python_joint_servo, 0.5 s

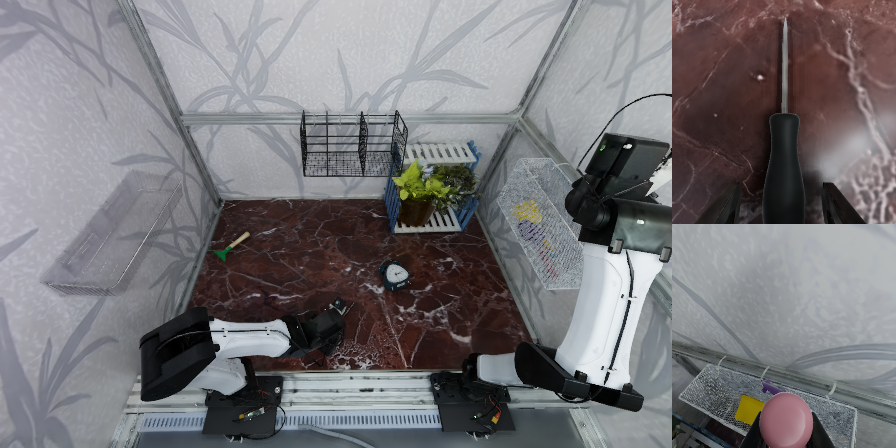R joints -14 78 123 -67 46 29, 233 -489 526, 45 -85 -27, -89 -40 -22, 24. L joints -64 77 27 -13 -13 -24, 152 76 22, 40 -30 -87, -61 -79 -1, 56. Camera -140 54 874, 65 0 -76, -1 -100 -1
right.servo_j([-0.246, 1.363, 2.144, -1.177, 0.805, 0.505])
right.gripper.move(0.024)
left.servo_j([-1.116, 1.337, 0.463, -0.227, -0.233, -0.416])
left.gripper.move(0.056)

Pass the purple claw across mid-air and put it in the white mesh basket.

right.servo_j([-0.507, 1.444, 2.212, -1.416, 0.469, 0.276])
right.gripper.move(0.000)
left.servo_j([-1.115, 1.360, 0.432, -0.153, -0.227, -0.410])
left.gripper.move(0.055)
